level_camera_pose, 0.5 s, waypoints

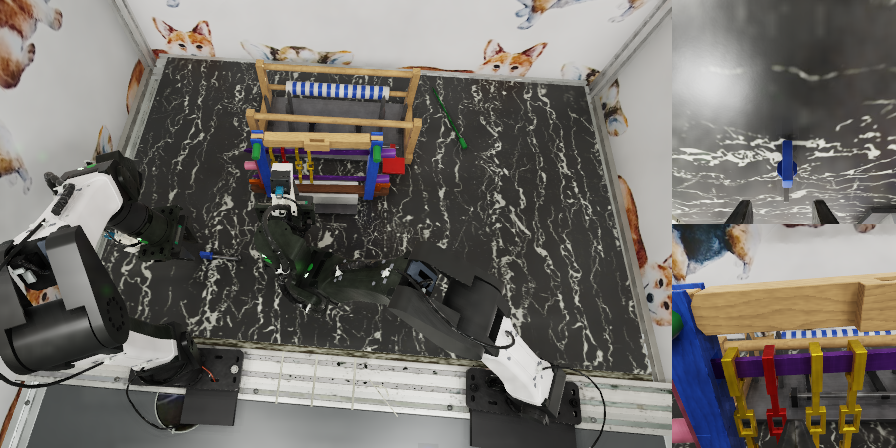R -82 645 383, 2 2 100, 100 2 -2, 0. L -282 742 270, 34 94 -2, 5 1 100, 33. Camera 801, 1 92 40, 100 -1 0
R479661346502502600600502498000 L430685318534594498505501600033

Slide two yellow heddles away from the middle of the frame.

R479662352501502600600499499001 L433694318533594500505499600034
